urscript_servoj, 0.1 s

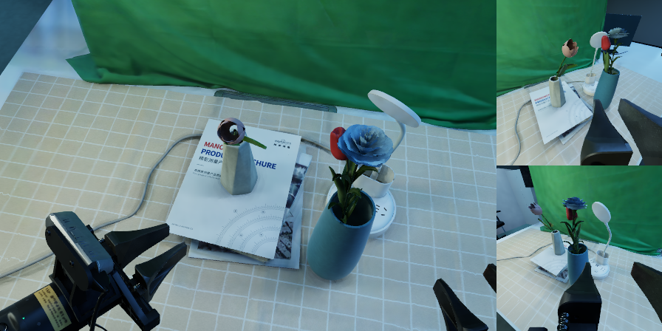R joints 28 30 -32 -2 21 2, 213 -187 298, 86 44 -26, 45 -89 -2, 59. L joints -40 29 -31 1 20 -1, 195 164 294, 78 -58 -25, -59 -81 5, 29. Camera 17 29 771, 54 11 -84, 20 -98 0
servoj([0.4932, 0.5261, -0.5578, -0.0307, 0.3601, 0.0384]) # right
rq_move(104) # right
servoj([-0.7064, 0.5134, -0.5448, 0.0231, 0.3493, -0.0217]) # left
rq_move(182) # left

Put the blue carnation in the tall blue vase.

halt
